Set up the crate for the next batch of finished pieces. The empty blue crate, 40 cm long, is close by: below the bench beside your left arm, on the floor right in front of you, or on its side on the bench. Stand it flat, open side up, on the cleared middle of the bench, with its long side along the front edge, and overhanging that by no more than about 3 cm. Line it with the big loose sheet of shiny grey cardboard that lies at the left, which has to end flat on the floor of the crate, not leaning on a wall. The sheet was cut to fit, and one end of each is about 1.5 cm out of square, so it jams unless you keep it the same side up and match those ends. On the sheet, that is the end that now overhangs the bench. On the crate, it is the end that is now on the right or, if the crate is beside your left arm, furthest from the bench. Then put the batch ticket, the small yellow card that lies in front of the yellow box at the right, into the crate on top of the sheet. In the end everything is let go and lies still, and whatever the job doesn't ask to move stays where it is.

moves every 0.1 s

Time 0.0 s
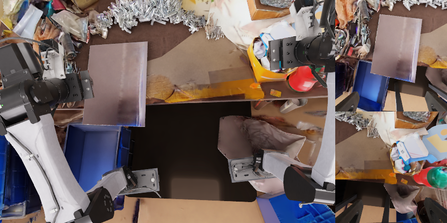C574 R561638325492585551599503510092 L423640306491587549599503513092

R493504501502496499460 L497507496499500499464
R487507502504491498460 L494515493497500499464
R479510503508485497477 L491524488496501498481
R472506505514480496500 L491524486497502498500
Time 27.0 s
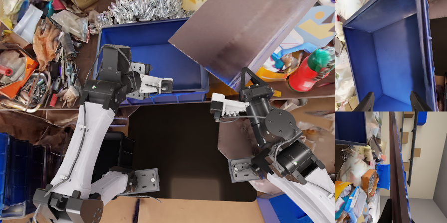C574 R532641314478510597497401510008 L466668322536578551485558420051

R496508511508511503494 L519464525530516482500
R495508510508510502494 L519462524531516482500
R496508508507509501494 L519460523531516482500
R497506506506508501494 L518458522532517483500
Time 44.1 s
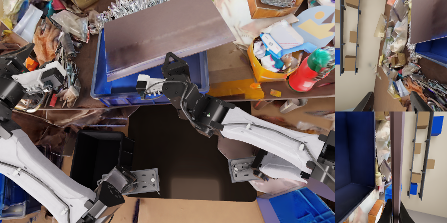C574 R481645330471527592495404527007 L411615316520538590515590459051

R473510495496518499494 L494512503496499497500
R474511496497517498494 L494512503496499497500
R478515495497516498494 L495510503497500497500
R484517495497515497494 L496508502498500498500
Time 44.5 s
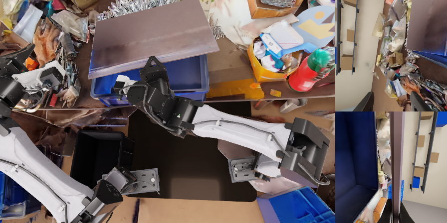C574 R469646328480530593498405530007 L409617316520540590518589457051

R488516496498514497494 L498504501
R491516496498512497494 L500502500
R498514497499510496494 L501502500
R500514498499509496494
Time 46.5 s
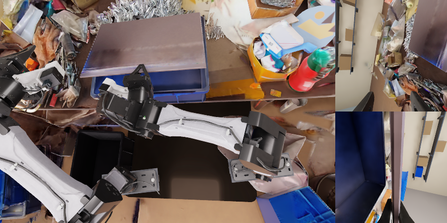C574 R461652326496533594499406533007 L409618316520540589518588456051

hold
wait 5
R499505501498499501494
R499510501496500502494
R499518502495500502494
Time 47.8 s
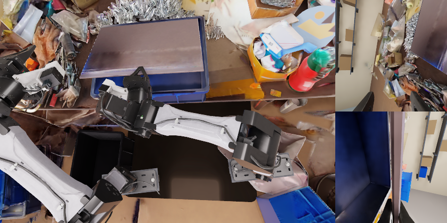C574 R460657326495537593502407537007 L409618316521540589518588456051

R504541510489499499494
R505542510488499499494
R505542510488499499494
R505543508488499498494
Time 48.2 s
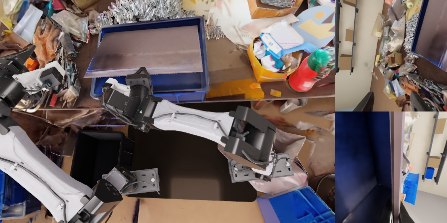C574 R460665329495544590503410544007 L409618316521540589518588456051

R505542507488499498494
R505536504490499498494
R505532504491499498494
R505529503492499499494
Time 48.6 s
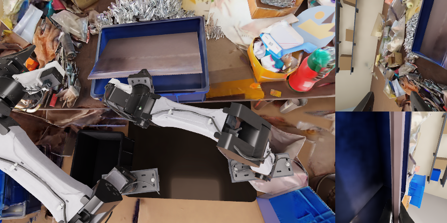C574 R460671331495550587502413550007 L409618316521540589518588456051

R506528503493499498494
R505527503493499498494
R505527503493499498494
R505526503493499499494
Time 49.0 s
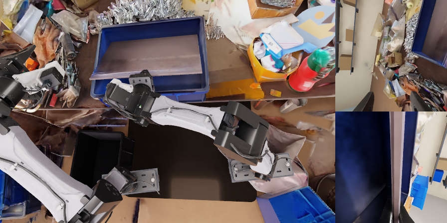C574 R460675332496552585501415552007 L409618316521540589518588456051

R505526503494499499494
R505523502494499499494
R505521502495499499494
R505519502496499500494
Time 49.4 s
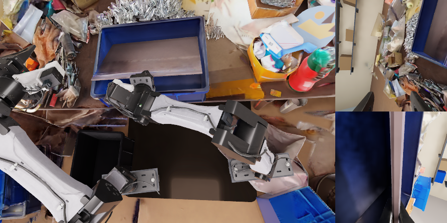C574 R460677332496554584501416554007 L409618316521540589518588456051

R505517501496500500494
R504516501496500500494
R504514502497500500494
R504513502
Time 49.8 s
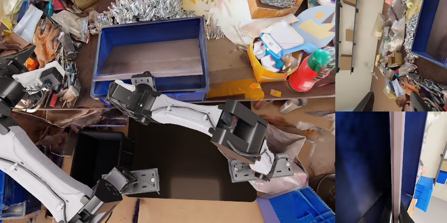C574 R461679332496556583500417556007 L409618316521540589518588456051

R503509501
R500504500
R498499500
R498498500
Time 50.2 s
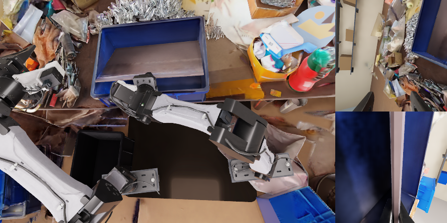C574 R461682332496557582500418557007 L409618316521540589518588456051

R499498500
hold
hold
R500499502495498501514
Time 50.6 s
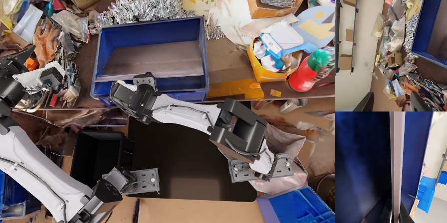C574 R461681332496557582500418557008 L409618316521540589518588456051

R499500504490496501509
R499501505484495502518
R499502505479493502509
R499505500475492502514
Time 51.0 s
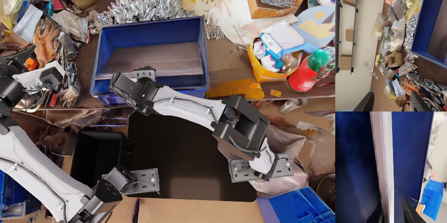C574 R461680336491565575504425566028 L409618316521540589518588456051

R499511495473491501509
R499516490471491501514
R499520487470491501509
R500521486469491501514
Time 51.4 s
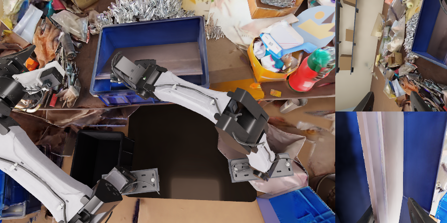C574 R460682337484580558503441581046 L409618316521540589518588456051

R501520486470492502510
R502520486469493503515
R502519485469493504510
R501520484469493504516
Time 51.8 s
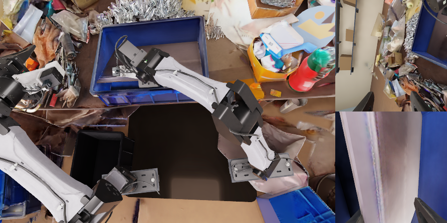C574 R460686338479590537503462593065 L409618316521540589518588456051

R501520484469493505511
R502521483471493504515
R503521482472493503509
R503519483475494502511
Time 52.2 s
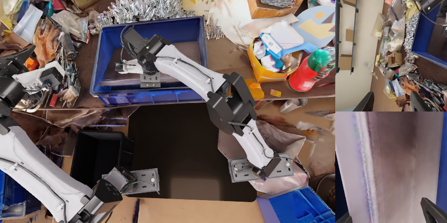C574 R459692338474595516503484599084 L409618316521540589518588456051

R504517483477495501506
R504505484482495501500
R504493485487496500500
R504478486494496500500
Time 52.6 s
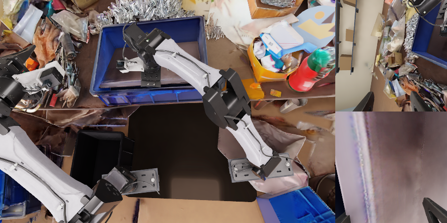C574 R459693338473596506502495600088 L409618316521540589518588456051

R504468486499496500500
R505459486505496499500
R505446487512496499500
R505432489519496500500
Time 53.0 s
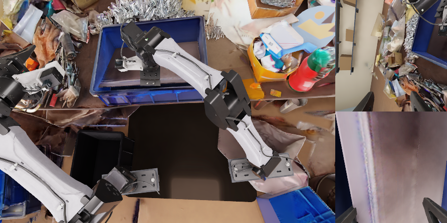C574 R459688337474596511502489599088 L409618316521540589518588456051

R505422490523496501500
R506439491517497501500
R506465492510497500500
R506489493503498498500
